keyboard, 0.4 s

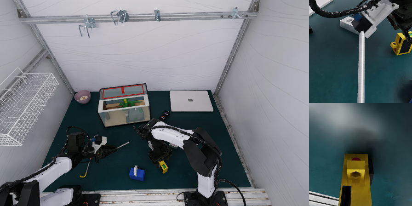R 26 786 290, 17 94 -29, 85 1 53, 63. L -225 731 339, 93 26 25, 26 0 -96, 16. Camera 856, -1 74 67, 100 2 0

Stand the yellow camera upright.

R> d2 f8 s2 L> x16
